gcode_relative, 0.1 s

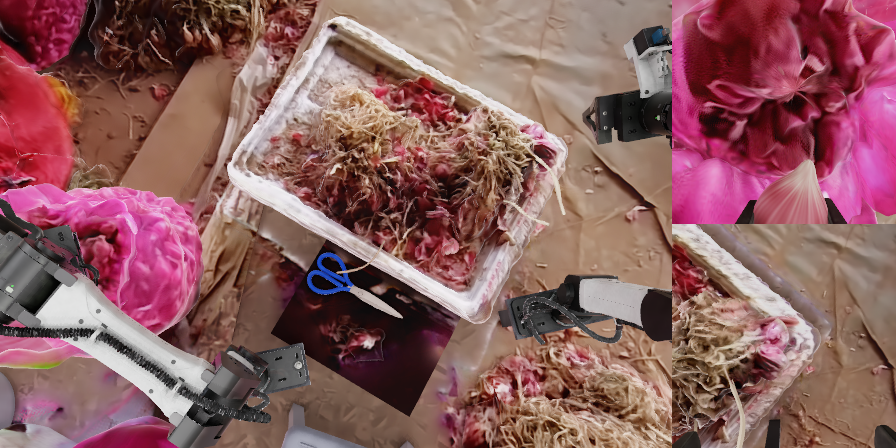R 275 -353 648, 46 0 -89, -1 -100 0, 94. L 216 513 623, 27 28 -92, 95 6 30, 33. Camera 16 151 1391, 23 -5 -97, -20 -98 1

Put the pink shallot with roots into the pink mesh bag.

T2 G91 G1 X0.6 Y5.3 Z-17.1 A-1.9 B1.7 C1.2 S29.0
